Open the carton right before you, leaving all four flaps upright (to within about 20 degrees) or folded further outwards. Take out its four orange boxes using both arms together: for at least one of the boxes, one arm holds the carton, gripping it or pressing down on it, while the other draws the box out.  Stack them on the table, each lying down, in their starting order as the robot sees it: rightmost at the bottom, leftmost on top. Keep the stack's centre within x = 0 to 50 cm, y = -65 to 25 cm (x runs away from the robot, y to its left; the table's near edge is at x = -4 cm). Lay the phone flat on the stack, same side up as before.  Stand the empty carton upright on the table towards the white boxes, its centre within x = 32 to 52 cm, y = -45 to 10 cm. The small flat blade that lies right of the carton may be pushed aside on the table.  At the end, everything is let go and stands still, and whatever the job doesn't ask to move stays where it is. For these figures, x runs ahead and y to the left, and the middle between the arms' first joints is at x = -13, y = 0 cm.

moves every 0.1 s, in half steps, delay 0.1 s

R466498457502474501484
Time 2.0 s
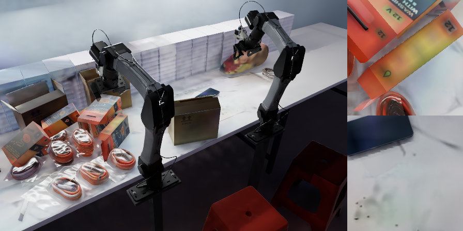C535 R582650586473587540584501554092 L429649489474587541584499555092

R432496413502450501484
R406494377503430504477
R401484365505424507484
R402486364504422509476
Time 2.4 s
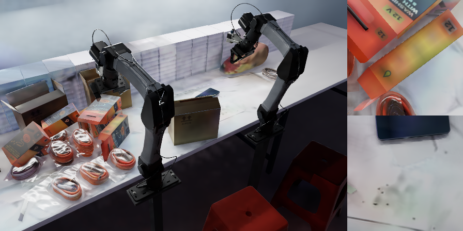C535 R572650573464588532567501574066 L429649489474587541584499555092

R404490364503422508484
R405494365502424505477
R405492365501424507484
R404490367503426508476
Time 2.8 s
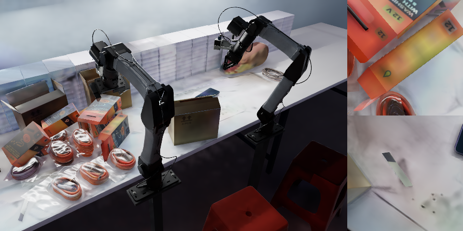C535 R556649551452587514528500596035 L429649489474587541584499555092

R400490372501426507484
R411486389501434507485
R423482406502444510492
R446478431502458510500
